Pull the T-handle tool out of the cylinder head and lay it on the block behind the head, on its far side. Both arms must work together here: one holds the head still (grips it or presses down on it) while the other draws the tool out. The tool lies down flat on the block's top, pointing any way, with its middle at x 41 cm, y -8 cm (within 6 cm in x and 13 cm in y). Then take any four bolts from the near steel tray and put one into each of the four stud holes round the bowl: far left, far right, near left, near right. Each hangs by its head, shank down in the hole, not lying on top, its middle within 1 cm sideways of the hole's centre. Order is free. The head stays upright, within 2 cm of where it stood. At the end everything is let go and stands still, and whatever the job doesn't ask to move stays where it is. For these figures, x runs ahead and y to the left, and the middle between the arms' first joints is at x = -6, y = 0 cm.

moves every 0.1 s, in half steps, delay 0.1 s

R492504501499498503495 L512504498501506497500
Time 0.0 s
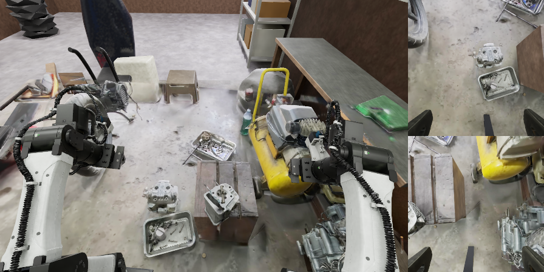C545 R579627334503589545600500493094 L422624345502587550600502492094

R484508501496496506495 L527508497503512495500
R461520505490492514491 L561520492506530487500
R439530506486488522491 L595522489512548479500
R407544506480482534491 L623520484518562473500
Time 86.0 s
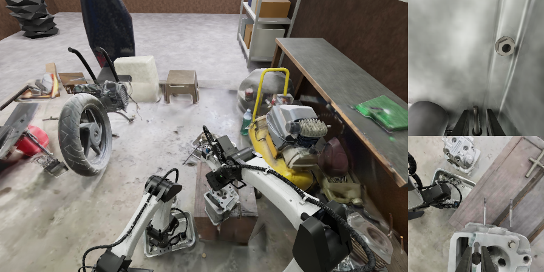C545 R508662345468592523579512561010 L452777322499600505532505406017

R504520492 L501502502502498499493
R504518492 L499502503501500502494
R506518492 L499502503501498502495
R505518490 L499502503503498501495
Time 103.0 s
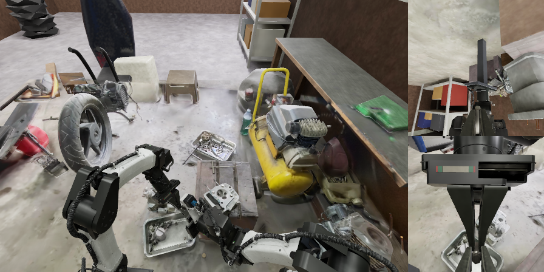C545 R479669323425532558561500579010 L477675325552574458563500578005

R502502499
L500500500500500500517
L500498500500500500517
L500498500500500500511
hold
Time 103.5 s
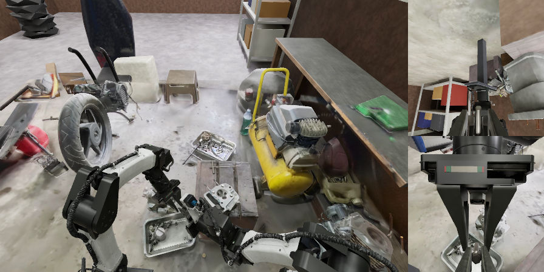C545 R479669324425532558561500579010 L477675325552574458563500578021

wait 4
R507488496496502495500 L490502508
R512474492491502492500 L478504516
R521458489485504488500 L452506533
R524442490482506485500 L431506545
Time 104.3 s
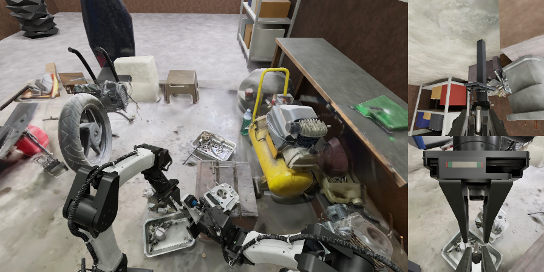C545 R481669323426535557561500579010 L475676327553574458561500579021

R532446495477506480500 L417496547504506501500
R546466499470508472500 L411486536504510501500
R563490504461508467500 L430482517503512501500
R571500503457508462500 L449484507500512500500
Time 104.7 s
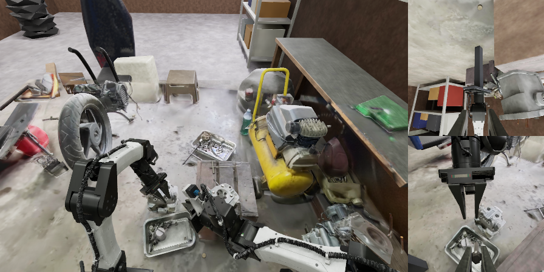C545 R484657324430542557564503577010 L462677335554574461559499581021

R577504503453506461500 L473488494498512501500
R580502500450506460500 L487490494498510501500
R583502497450504460500 L494490494498508501500
R583508495448502458500 L497490497
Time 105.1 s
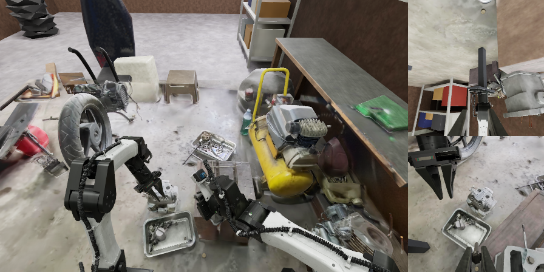C545 R494653330441561553570507571010 L458676336553574459561500579021

R583520491445500455500 L497492499
R587524488445500455500 L497492499
R585520482445498457500 L497494499
R581516479449498460500 L499496498
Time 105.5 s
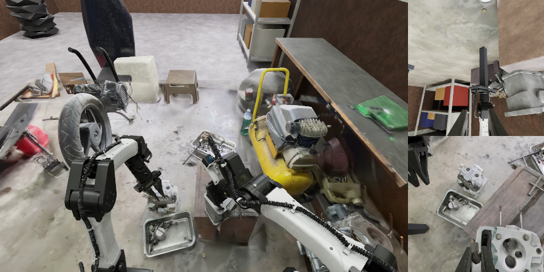C545 R505652335455579541576509565010 L458675336552574458563500578021

R567526473457496468500
R552536466466494475500
R535536461473494484500
R522528465482494489500
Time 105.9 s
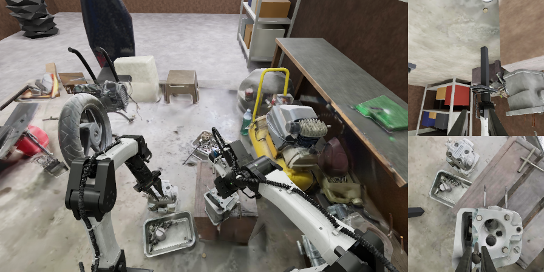C545 R514654337466589530578509562010 L458675335552574457563500577021

R515522470484494491500
R515522470485494492500
R514518472485496492500
R514518472485496492500
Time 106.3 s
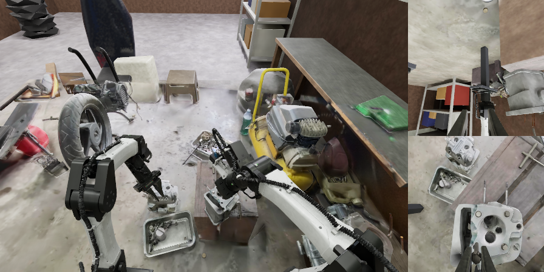C545 R514655336466590528577509563010 L458675335552574457563500577021

R512518473487496492500
R512518473485496492500
R513516475487496494500
R510514480490498495500
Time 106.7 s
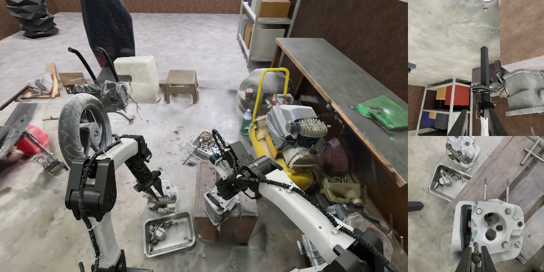C545 R515656335467591526577510563010 L458675335552574457563500577021

R506508487492500496500
R504504492
hold
hold
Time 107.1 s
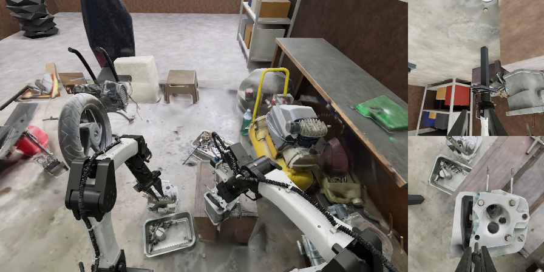C545 R516657333469593522577511563010 L458675335552574457563500577021

R499496503
R497496503
R497496503
R497496503
R499496503
R497496503
R497496503
R499496503
R499504503
R499510503
R498516501
R498522501
R498524501
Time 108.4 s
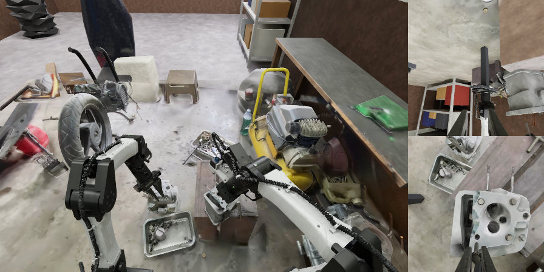C545 R517658332470593521577511563010 L458675335552574457563500577021

R497522503
R495516504
R495510504
R497506503
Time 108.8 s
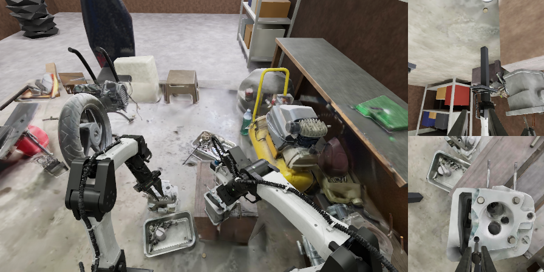C545 R517661332470593520577511563010 L458675335552574457563500577021

R497504503
R499504503
R499502503
hold
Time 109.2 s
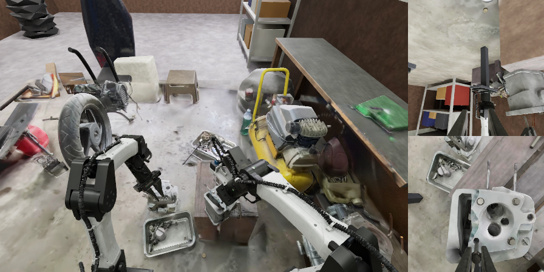C545 R517662332470593521577511563010 L458675335552574457563500577021

hold
hold
R499496503
R500494500
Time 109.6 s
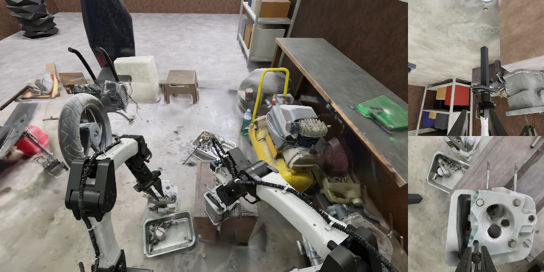C545 R516663333470593521577511563010 L458675335552574457563500577021

R500496500
R501496497
R502496499
R503496497498506501500
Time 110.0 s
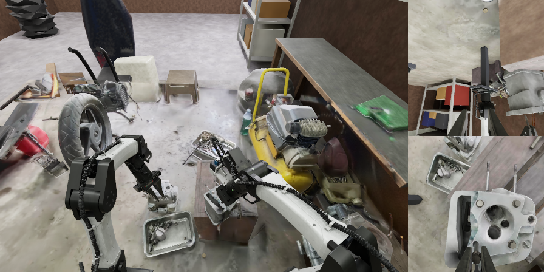C545 R516663333469593521577511563010 L458675335552574457563500577021

R503498497496512501500
R503504495496510501500
R503510495496508501500
R503514495
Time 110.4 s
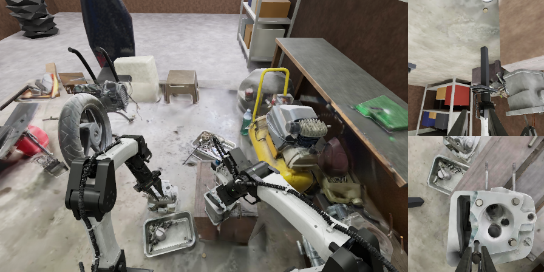C545 R517662332469593522579512560010 L458675335552574457563500577021

R499514498
R500514500
R499518498
R501518497
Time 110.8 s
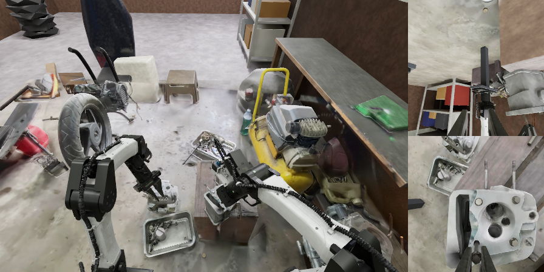C545 R517664332469592522580513559010 L458675335552574457563500577021

R499512498
R499508498
R499506498
R499506498
R499506498
R499506498
R499506498
R499506498
R500506500
R500506500
R502506499
R502506499
R501518496501492496500
R500532494504486494500
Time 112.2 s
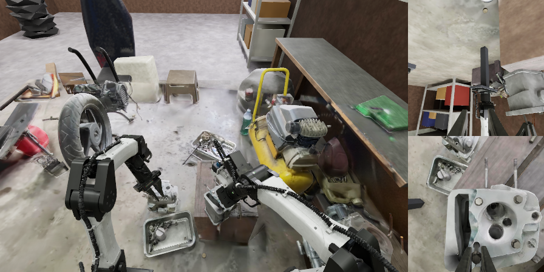C545 R517665332469592522580513558010 L458675336552574457563500577021

R501528496504488494514
R499516498503490497512
R499500504504494499507
R498498507504494499500
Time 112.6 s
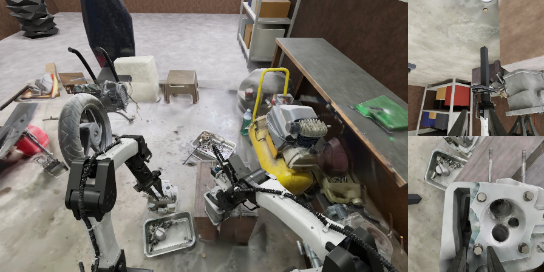C545 R517669330470593520578512561022 L458675336552574457563500577021

R498498507504496499500
R498498507504496499500
R498496507
R500496506
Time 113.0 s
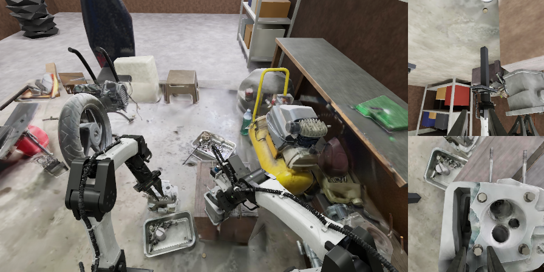C545 R517669330470593520577512562022 L458675336552574457563500577021

R499478509
R499464509
R510440503506506500500
R525426492506514500500
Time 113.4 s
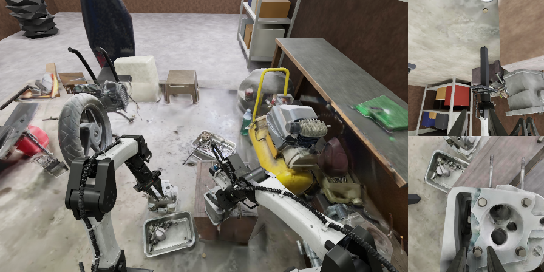C545 R516667332469592522577511563022 L458675336552574457563500577021

R552434466509528497500
R573434448516540497500
R584438438520548497500
R587458433516552497500
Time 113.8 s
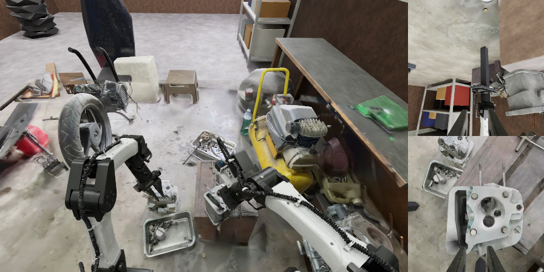C545 R521657329471590533582506557022 L458675336552574457563500577021

R573480448509546495500
R561492462504538494500
R543502477500528494500
R530504483497520497500
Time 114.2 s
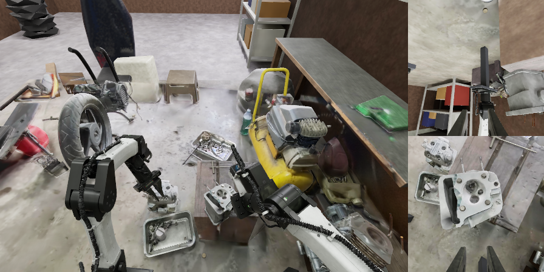C545 R529651323478587544591501542022 L458675336552574457563500577021

R523504486497514497500
R518504485497510499500
R516504486497508499500
R516502486497508499500
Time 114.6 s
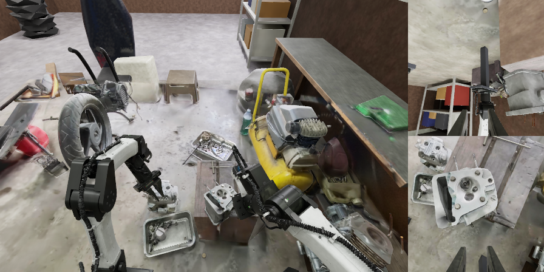C545 R530652323481587545592500539022 L458675336552574457563500577021

R513502489497506499500
R510500492
R505500496
hold
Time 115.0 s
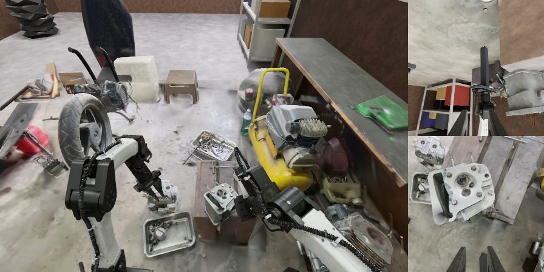C545 R532652321483588545593500536022 L458675336552574457563500577021

hold
hold
hold
hold
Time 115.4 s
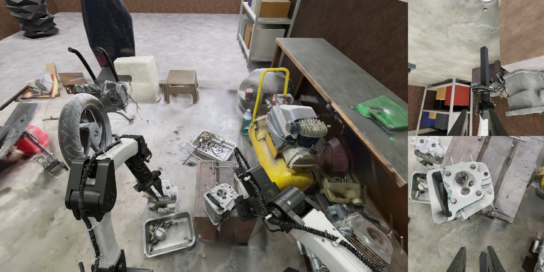C545 R532652321483588544593500536022 L458675336552574458563500577021

hold
hold
hold
hold
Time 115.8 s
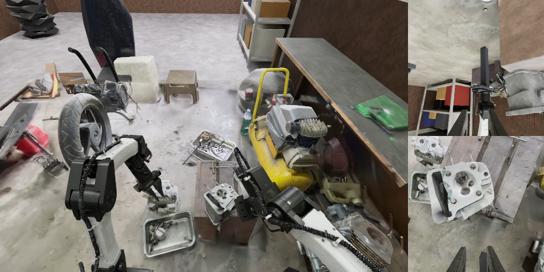C545 R532652321483588544593500536022 L458675336552574458563500577021

hold
hold
hold
hold
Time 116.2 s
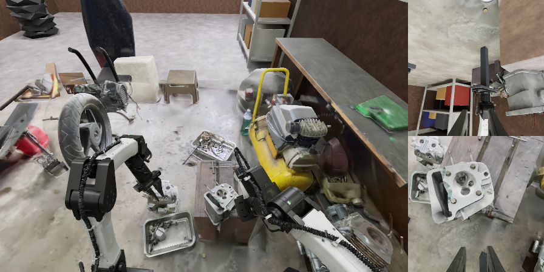C545 R532652321483588544593500536022 L458675336552574458563500577021

hold
hold
hold
hold
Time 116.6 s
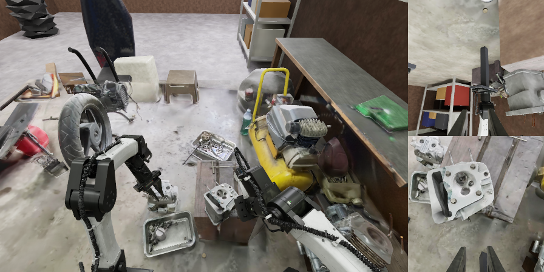C545 R532652321483588544593500536022 L458675336552574458563500577021

done
